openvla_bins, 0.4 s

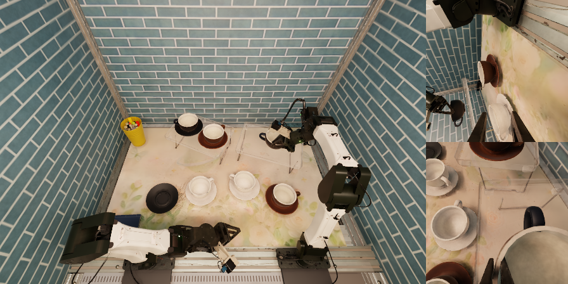R 278 10 869, -65 27 71, 34 -73 59, 11. L 86 343 718, 86 5 50, -39 68 61, 27. Camera 892, 0 -65 -76

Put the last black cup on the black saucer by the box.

101 127 111 130 127 124 0 128 128 128 128 128 128 74
